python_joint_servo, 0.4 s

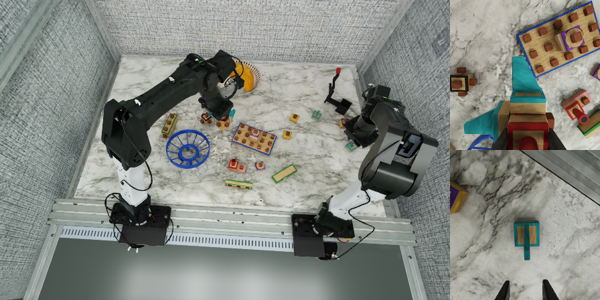R joints -20 94 64 -49 7 37, 298 -434 83, 13 -19 -97, -85 -53 -1, 26. L joints -35 107 100 -68 7 7, 319 48 172, 13 -24 -96, -70 -71 9, 31. Camera -173 11 865, 46 3 -89, 6 -100 0
right.servo_j([-0.354, 1.640, 1.112, -0.857, 0.124, 0.653])
right.gripper.move(0.026)
left.servo_j([-0.619, 1.869, 1.747, -1.194, 0.126, 0.122])
left.gripper.move(0.031)

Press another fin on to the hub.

right.servo_j([-0.353, 1.637, 1.097, -0.826, 0.154, 0.649])
right.gripper.move(0.027)
left.servo_j([-0.622, 1.858, 1.767, -1.194, 0.138, 0.126])
left.gripper.move(0.000)
